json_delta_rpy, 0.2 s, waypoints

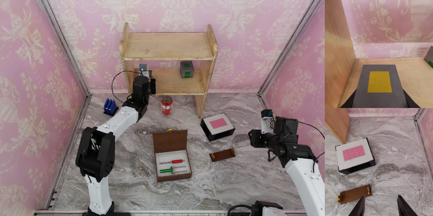R 298 -328 200, 71 0 -71, -1 -100 -1, 49. L 569 151 282, 98 -4 -17, -4 -100 0, 51. Camera -119 70 883, 64 1 -77, 0 -100 -1

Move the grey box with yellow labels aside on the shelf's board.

{"right": {"rotation": {"roll": 0.1, "pitch": 0.0, "yaw": 0.1}, "grip": 0.53}, "left": {"position": {"x": -0.6, "y": -1.8, "z": 1.2}, "rotation": {"roll": -0.1, "pitch": -0.2, "yaw": 0.1}, "grip": 0.48}}
